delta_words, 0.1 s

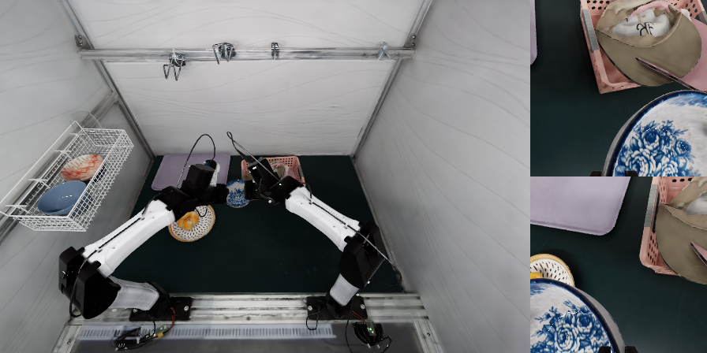R -54 651 480, -42 71 56, 91 32 28, 7. L -149 652 468, 36 69 63, 93 -32 -18, 11. Camera 883, 0 77 64, 100 0 0

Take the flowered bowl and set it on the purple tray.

R right 1 down 1 tipaway 0 close 7 L left 6 down 4 near 1 tipnear 1 ccw 1 tipleft 1 close 11
